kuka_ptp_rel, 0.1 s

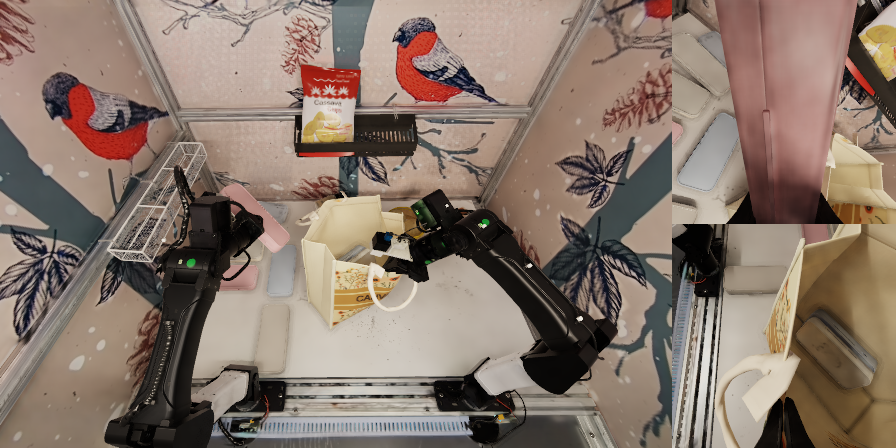R joints 34 84 98 -76 -30 -47, 219 -59 300, 4 64 -77, 100 -3 2, 4. L joints -5 63 82 -50 5 -45, 320 265 359, 83 -14 -54, 28 -73 62, 27. Camera -124 58 887, 64 1 -77, 0 -100 -1

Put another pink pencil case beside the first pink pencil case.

R: GRIP(0.0)
L: PTP_REL {A1 1.12, A2 -1.37, A3 -2.16, A4 0.61, A5 0.67, A6 -1.07}
L: GRIP(20.6)
